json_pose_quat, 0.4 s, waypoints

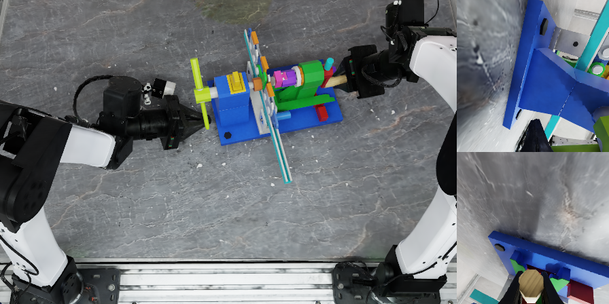R 425 -246 51, 24 41 -88, -92 -20 -34, 20. L 333 46 49, 24 -90 -36, 33 -28 90, 0. Camera 3 6 815, 32 -1 -95, -1 -100 1
{"right": {"position": [0.425, -0.246, 0.051], "rotation": [0.244, -0.774, 0.583, 0.030], "gripper": 0.020}, "left": {"position": [0.333, 0.046, 0.049], "rotation": [0.564, 0.799, 0.209, 0.001], "gripper": 0.000}}

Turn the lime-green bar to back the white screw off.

{"right": {"position": [0.428, -0.246, 0.051], "rotation": [0.247, -0.773, 0.584, 0.026], "gripper": 0.014}, "left": {"position": [0.321, 0.044, 0.133], "rotation": [0.574, 0.793, 0.205, 0.018]}}
